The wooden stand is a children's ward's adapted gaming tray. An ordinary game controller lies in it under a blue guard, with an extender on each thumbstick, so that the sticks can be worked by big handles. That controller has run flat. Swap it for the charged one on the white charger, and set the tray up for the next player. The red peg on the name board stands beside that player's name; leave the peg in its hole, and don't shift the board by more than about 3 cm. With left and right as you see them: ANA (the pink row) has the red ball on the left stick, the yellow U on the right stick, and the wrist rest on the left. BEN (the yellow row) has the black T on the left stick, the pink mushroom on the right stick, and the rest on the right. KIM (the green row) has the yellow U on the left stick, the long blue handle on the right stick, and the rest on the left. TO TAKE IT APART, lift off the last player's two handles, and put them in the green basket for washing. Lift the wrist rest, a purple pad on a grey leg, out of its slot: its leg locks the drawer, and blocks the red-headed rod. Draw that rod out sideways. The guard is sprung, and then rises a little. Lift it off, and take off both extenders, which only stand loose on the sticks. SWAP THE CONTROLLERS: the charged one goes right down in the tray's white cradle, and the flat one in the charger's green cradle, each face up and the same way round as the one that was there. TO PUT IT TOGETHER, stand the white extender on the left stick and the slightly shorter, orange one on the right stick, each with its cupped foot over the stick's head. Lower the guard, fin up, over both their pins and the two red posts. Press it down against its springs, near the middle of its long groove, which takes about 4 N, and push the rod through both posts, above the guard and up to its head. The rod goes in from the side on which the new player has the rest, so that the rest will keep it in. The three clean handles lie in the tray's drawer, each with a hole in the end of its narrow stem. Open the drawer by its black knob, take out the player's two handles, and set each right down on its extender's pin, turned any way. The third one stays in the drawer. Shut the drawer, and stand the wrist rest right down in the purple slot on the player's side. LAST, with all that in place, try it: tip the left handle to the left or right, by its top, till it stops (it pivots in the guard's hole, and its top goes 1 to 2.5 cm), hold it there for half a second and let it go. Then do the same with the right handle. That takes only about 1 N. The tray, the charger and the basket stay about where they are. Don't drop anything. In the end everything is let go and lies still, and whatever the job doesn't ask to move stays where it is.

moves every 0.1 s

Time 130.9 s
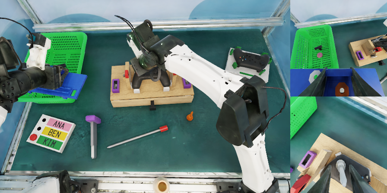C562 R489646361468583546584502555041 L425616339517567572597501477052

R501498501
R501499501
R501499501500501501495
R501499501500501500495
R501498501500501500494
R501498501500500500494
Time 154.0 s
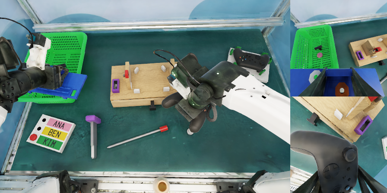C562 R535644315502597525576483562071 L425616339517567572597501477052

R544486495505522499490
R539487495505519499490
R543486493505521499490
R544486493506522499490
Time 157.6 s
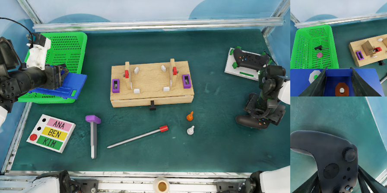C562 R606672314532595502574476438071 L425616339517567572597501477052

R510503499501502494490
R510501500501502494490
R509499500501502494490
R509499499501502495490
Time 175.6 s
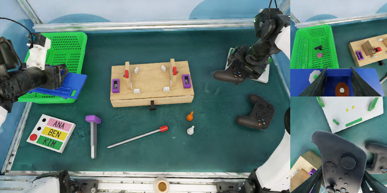C562 R582649351492598517576517437075 L425616339517567572597501477052

R477526496506468506490
R476524497507468506490
R475524498507468506490
R475525497507468507490
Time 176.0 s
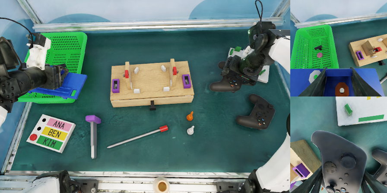C562 R578657348485597517590521461075 L425616339517567572597501477052

R475525495506469507490
R477525496505473507490
R480523497505478506490
R482517500504484506490
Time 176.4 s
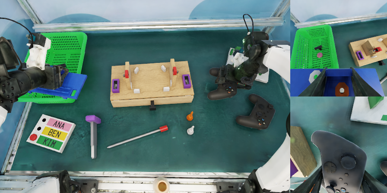C562 R575664346480597517596523482075 L425616339517567572597501477052

R485517500502489506490
R486516501501492506490
R487518499500494506490
R487518497498495506490
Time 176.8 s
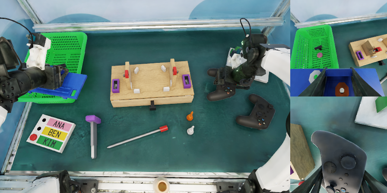C562 R574666347479596519597523488075 L425616339517567572597501477052

R487519496498496506490
R487519496497496507490
R488522495497496507490
R488523495496497506490
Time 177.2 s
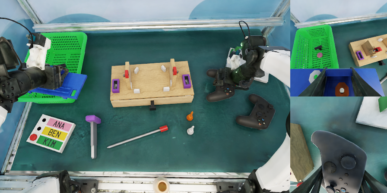C562 R574667347479596520597524489075 L425616339517567572597501477052

R488523495496497506490
R488521495496497506490
R488520495495497506490
R489519494495497506490
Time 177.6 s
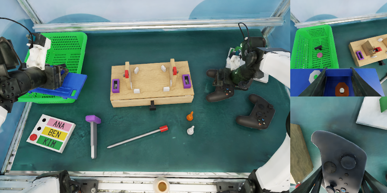C562 R574668348479595521597524490075 L425616339517567572597501477052

R488519494495497506490
R488519494495497506490
R488519494495497506490
R488519493494497506490
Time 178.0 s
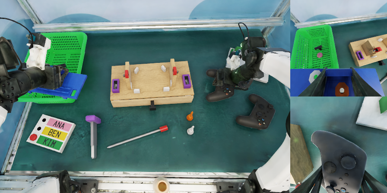C562 R574668348479595522597524490075 L425616339517567572597501477052

R488519493494497506490
R490517493495497505490
R491512494496498505490
R492511495497498505490
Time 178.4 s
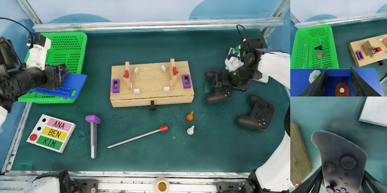C562 R573670347477595520596525490075 L425616339517567572597501477052

R492510495497498505490
R492510495497498504490
R492510495496498504490
R492510495497498504490
R492510495497498504490
R492510495497498504490
R492509495496498504490
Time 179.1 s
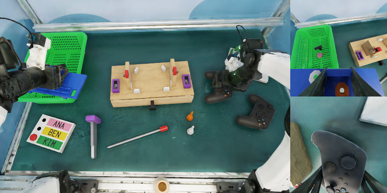C562 R573671347477595520596525490075 L425616339517567572597501477052

R492509495496498504490
R493509495497498504490
R494508496497498503490
R495507496497498503490
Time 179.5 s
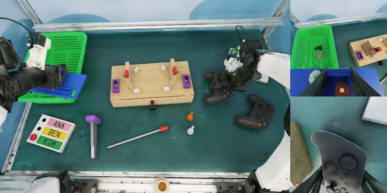C562 R572671347476595519596526490075 L425616339517567572597501477052

R495507496497499503490
R495507496497499503490
R495507496497499503490
R495507496497499503490
R495507496497499503490
R496506496497499502490
R497504497
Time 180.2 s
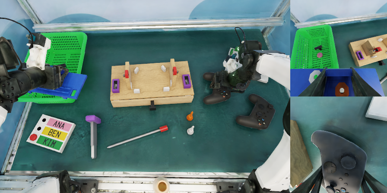C562 R572672347474595518596528490075 L425616339517567572597501477052

R498502498
R498500498
R499500498
R499500498499499501518
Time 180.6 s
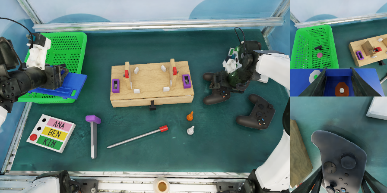C562 R571673347474595518596528491077 L425616339517567572597501477052

R499501498499499501518
R499501498499499500513
R501501498
R502501498
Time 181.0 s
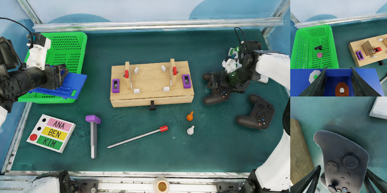C562 R571672347472594518595530491090 L425616339517567572597501477052

R502501498
R502501498
R502501498
R504491497
R506480497499501499500
R505472497500502493500
R505466498502503488500
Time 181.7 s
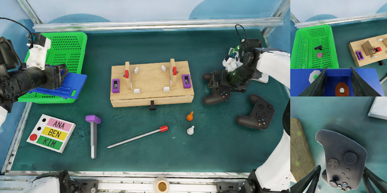C562 R571670346474595516596528492090 L425616339517567572597501477052

R504469497503505480500
R503473498503507476500
R505479499503509473500
R509482500504511472500
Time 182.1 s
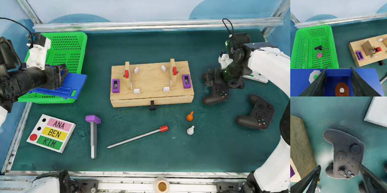C562 R567665346493598517599508492090 L425616339517567572597501477052

R513482500505512471500
R515480501505512470500
R515480502506511474500
R515483502505511477500
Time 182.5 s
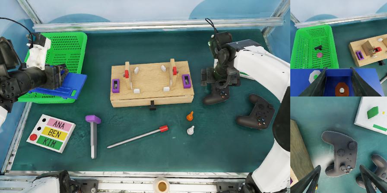C562 R567661346517596521598485487090 L425616339517567572597501477052

R517490499503509483500
R517494499501508488500
R515497499501506492500
R512497500501505493500
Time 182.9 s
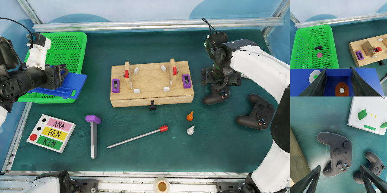C562 R568659346526594521596478483090 L425616339517567572597501477052

R511498501501504494500
R510498500500504495500
R509498500500504495500
R509498500500504495500
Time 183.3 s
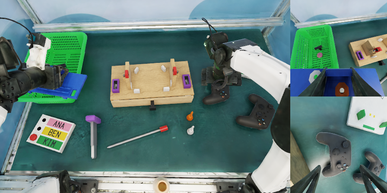C562 R569659346526594521596477483090 L425616339517567572597501477052

R509498501501504495500
R509499501501503495500
R509499501501503495500
R509499501500503495500
R509499501500503495500
R509499501500503495500
R509499501501503495500
R509498501501503495500
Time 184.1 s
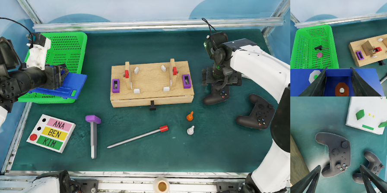C562 R569659346527594521595476482090 L425616339517567572597501477052

R507498501501503496500
R506499501500503497500
R506499501500503497500
R506499501500502497500
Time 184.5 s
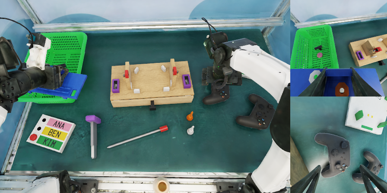C562 R569659346528594521595475482090 L425616339517567572597501477052

R506499500500502497500
R506499500500502497500
R506499500500502497500
R506499500500502497500
R506499500501502497500
R505499500501502498500
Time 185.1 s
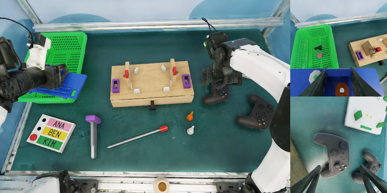C562 R570659346529593520595474481090 L425616339517567572597501477052

R504500500
R503500500
R503500500
R505507500
R507515500
R507523500
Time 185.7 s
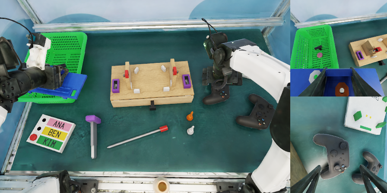C562 R570660346530593521595474481090 L425616339517567572597501477052

R507528500
R507525502
R506522503
R506518503
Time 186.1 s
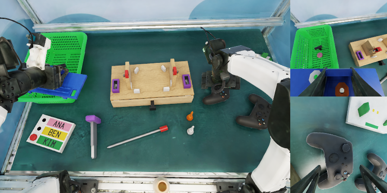C562 R571667346530593520594474480090 L425616339517567572597501477052

R505516502
R506514501
R506514501
R506515500
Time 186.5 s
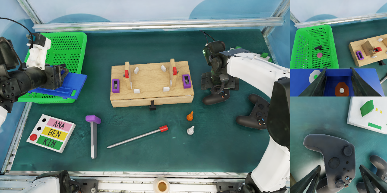C562 R572669347530593521594474480090 L425616339517567572597501477052

R505516500
R505515499
R505512498
R505508498
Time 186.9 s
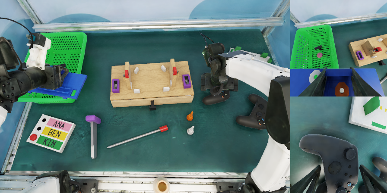C562 R572672347530593521594474480090 L425616339517567572597501477052

R505507498
R505506498
R505506498
R504506497
R504506497
R504506497
R504506497
R504506497
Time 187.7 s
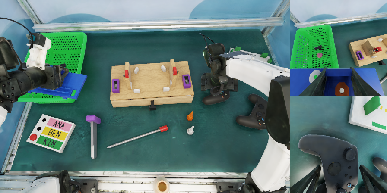C562 R572672347530593521594474480090 L425616339517567572597501477052

R504505497
R503503499
R501502500
hold
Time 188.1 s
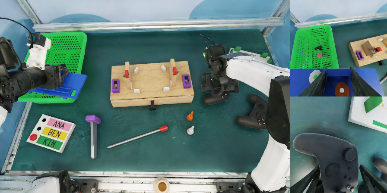C562 R573673347530593521594474480090 L425616339517567572597501477052

hold
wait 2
R501501499499500499492
R501501499499500499492
R501500499499500500484
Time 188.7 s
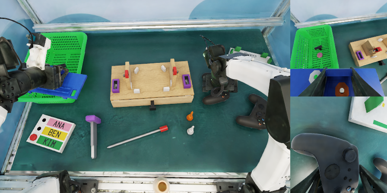C562 R573674347531593521594473480081 L425616339517567572597501477052

R500499500500500500484
R500499500500500500484
R499499500500500500484
R499499500500500500492
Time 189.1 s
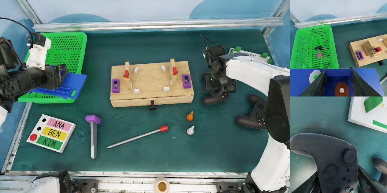C562 R573674347531593521594473480073 L425616339517567572597501477052

R499499500500500500492
R499488500500500501492
R499477500
R499463497500497501490
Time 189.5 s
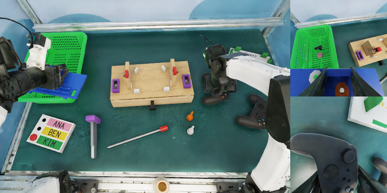C562 R574673346531593519594472481073 L425616339517567572597501477052

R498451496500495501490
R497438493502488502490
R496427490504482504490
R496421485504477505490
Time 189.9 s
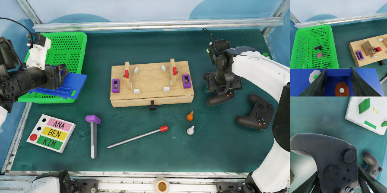C562 R574662342529594519596472493072 L425616339517567572597501477052

R496423481503474505490
R494430478501473504490
R491435478500472504490
R481442480501471504490
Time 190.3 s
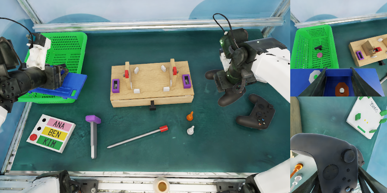C562 R573646336522595523595474517072 L425616339517567572597501477052

R473448481501470505490
R462459483502470505490
R452467485503470506490
R460473490504478506490
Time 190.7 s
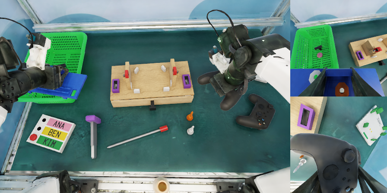C562 R564639331514596524587477543072 L425616339517567572597501477052

R460475493505480506490
R458475494505481506490
R461475496506483506490
R454475495506481507490
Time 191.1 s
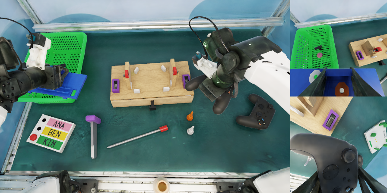C562 R554639328508597525578478559072 L425616339517567572597501477052

R454477495506480507490
R458478496506482507490
R455479497506481507490
R452479498506480508490
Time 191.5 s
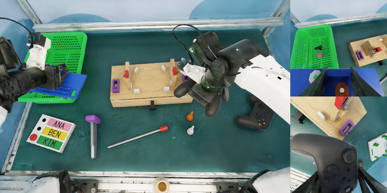C562 R544638325503597526566479572072 L425616339517567572597501477052

R456480500506483508490
R451482501506481508490
R449484502506480508490
R455483503506482508490
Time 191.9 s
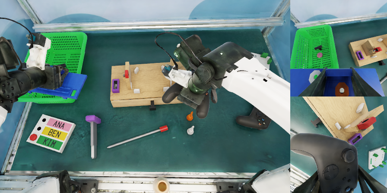C562 R532638324498597526552479583072 L425616339517567572597501477052

R452485507506480509490
R449487510506479509490
R455486511506482509490
R452489513506480509490
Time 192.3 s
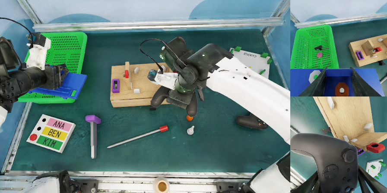C562 R523641326493597525537479590072 L425616339517567572597501477052

R452490515506479510490
R456488516507481510490
R456489515507482510490
R459487513506483510490
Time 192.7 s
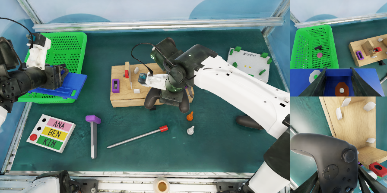C562 R515645330488596524523479595072 L425616339517567572597501477052

R460484514506484510490
R463483513506486511490
R467482510506488510490
R470481507505490510490
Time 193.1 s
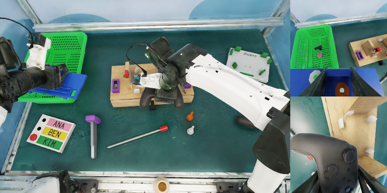C562 R510647333485596524513478597072 L425616339517567572597501477052

R471480507505490510490
R471480507505491510490
R472481507505491510490
R472481506504492510490
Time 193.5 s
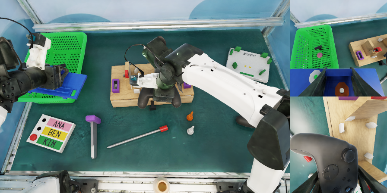C562 R507648335483596523507478597072 L425616339517567572597501477052

R473480505504493510490
R475478504504494510490
R478477503504495510490
R479476503504496510490
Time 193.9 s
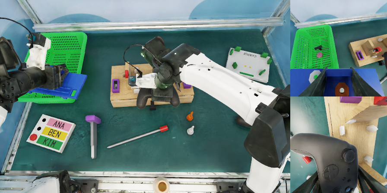C562 R506649335482596523505478597072 L425616339517567572597501477052

R480477503504496510490
R480477503504497509490
R480477503504497509490
R480477503504497509490
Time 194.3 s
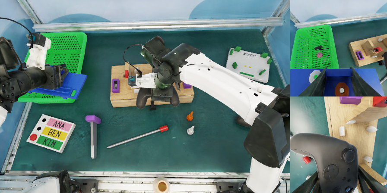C562 R505649335482596523504478597072 L425616339517567572597501477052

R481477502504497509490
R481477502504497509490
R481477502504497509490
R481477502504497509490
R481478502504497509490
R482478502504497509490
R484480502503497508490
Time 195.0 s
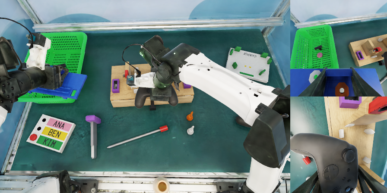C562 R504648335480595523504477597072 L425616339517567572597501477052

R486481502503498508490
R487481502503498507490
R488482502503498507490
R488482502503498507490
R488482502503498507490
R488482502503498507490
R488482502503498507490
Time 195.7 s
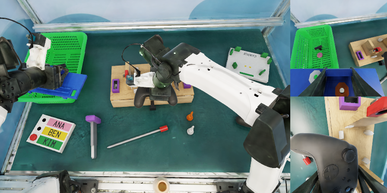C562 R503647336478595523503477597072 L425616339517567572597501477052

R489483502503499506490
R492486501502499505490
R495490500502499503490
R498492499
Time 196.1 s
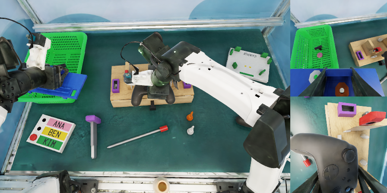C562 R501645336475594524503476597072 L425616339517567572597501477052

R499493499
R499493500
R499493499
R499493499
R499493499
R499493499
R499493500
R499493499
R499493499
R499493499
R499493499
R500494510
R500495521502501502490
R499497531502501502490
R500506535501501501490
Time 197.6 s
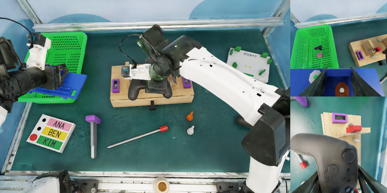C562 R498640342470591529503471596072 L425616339517567572597501477052

R504516536
R505519534497501497490
R504514533497500497490
R504511531497500497490
